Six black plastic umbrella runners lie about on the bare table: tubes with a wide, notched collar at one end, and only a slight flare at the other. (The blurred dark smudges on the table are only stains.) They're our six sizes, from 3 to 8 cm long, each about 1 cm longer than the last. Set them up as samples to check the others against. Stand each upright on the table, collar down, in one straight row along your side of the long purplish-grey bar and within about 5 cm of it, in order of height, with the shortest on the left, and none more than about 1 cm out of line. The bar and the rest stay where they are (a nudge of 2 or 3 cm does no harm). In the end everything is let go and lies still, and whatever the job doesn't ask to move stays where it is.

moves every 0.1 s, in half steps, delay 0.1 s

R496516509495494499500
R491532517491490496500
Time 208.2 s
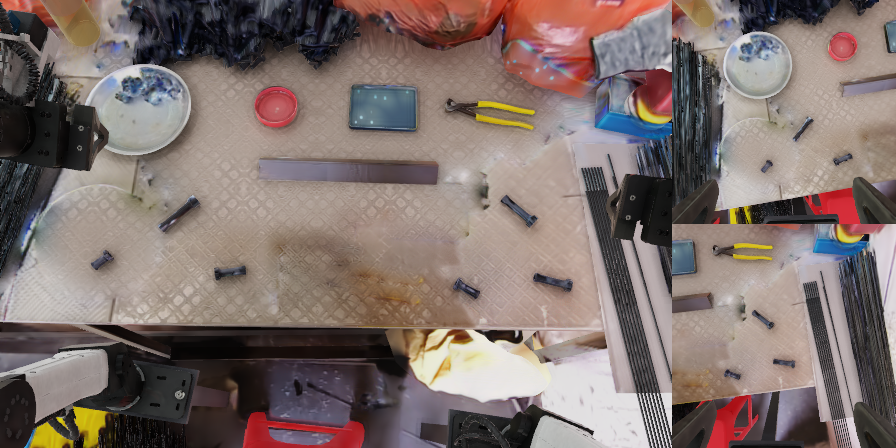C570 R595641304507588546599500483094 L423638328509587549598500482094

R487558529485486495460
R482574541484482493460
R486574546486480492464
R489570551489480490484
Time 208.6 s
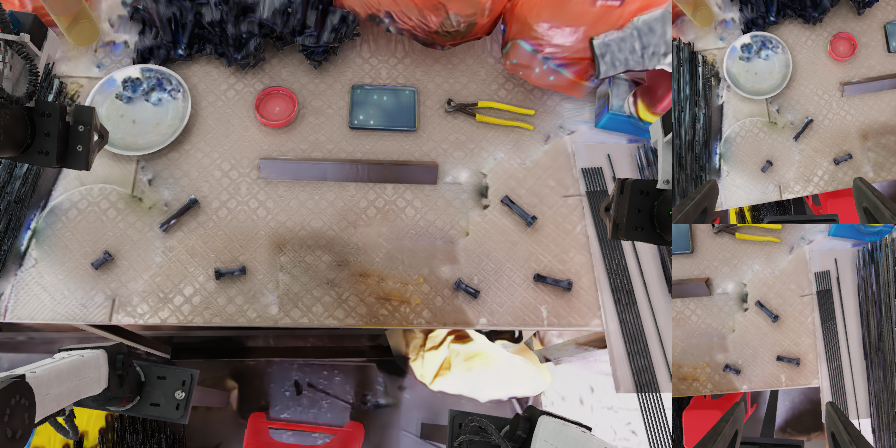C570 R592652307504593537600500491048 L423638328509587549598500482094

R488568554491482489492
R485572553491482489500
R491552540495486491500
R491554540495484491500
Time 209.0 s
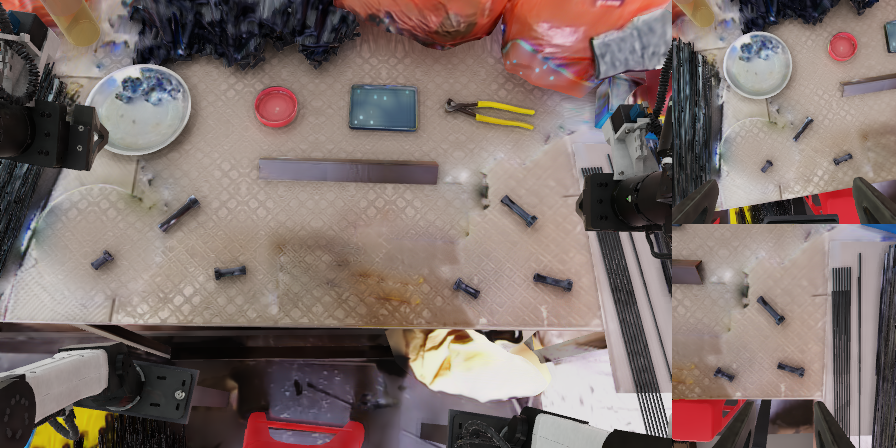C570 R589663314503595530600497499040 L423638328509587549598500482094

R491556543495484491500
R484572547489480490500
R482582548485478490500
R484582547482476490500
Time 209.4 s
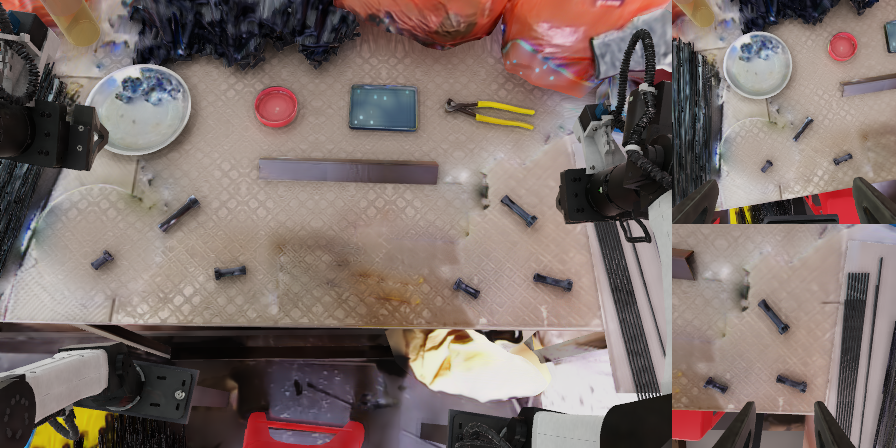C570 R587674320504597524600495507040 L423638328509587549598500482094

R489562537488480491500
R489558532488478491500
R489554532485476490500
R488558531479472489500
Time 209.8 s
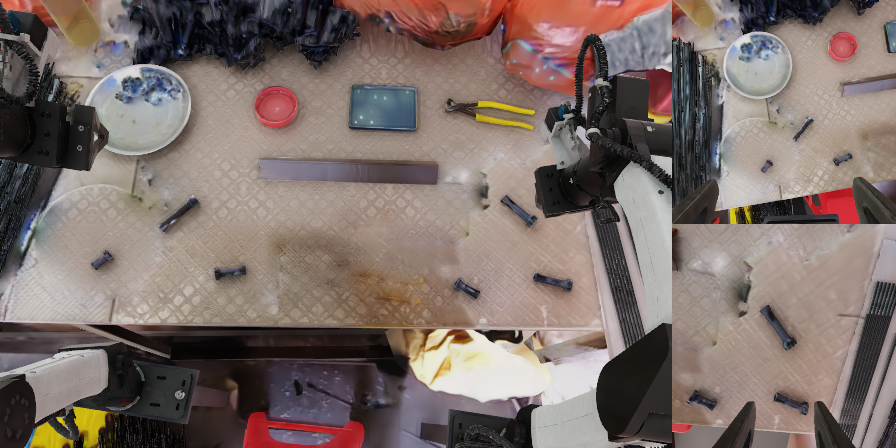C570 R586684325504599517598493517040 L423638328509587549598500482094

R489556532477470488500
R491540531481468488500
R492528526481468488500
R493522516479468489500
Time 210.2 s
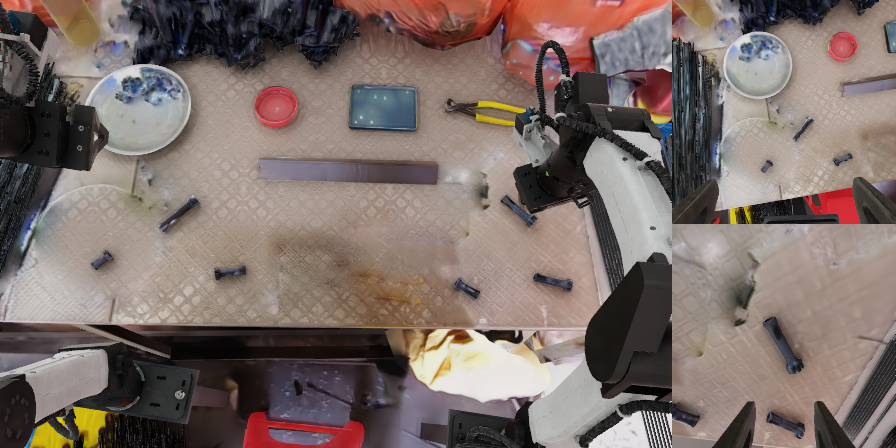C570 R584694330507600507595491530040 L423638328509587549598500482094

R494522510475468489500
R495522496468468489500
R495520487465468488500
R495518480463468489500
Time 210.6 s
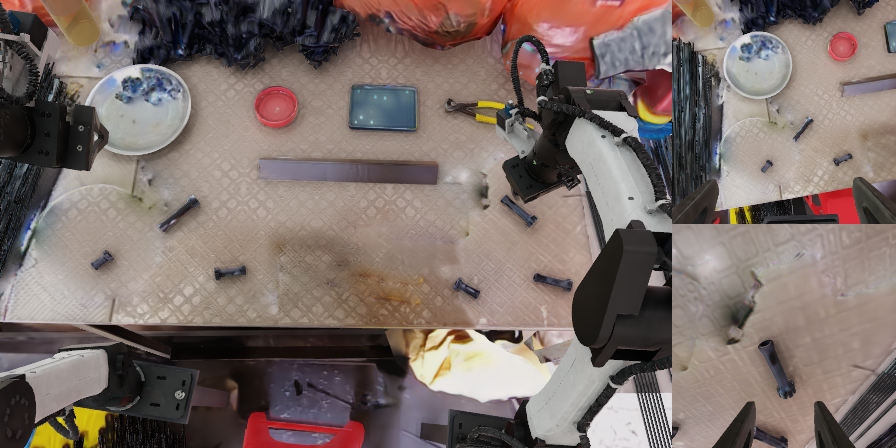C570 R583698335511599501590490543040 L423638328509587549598500482094

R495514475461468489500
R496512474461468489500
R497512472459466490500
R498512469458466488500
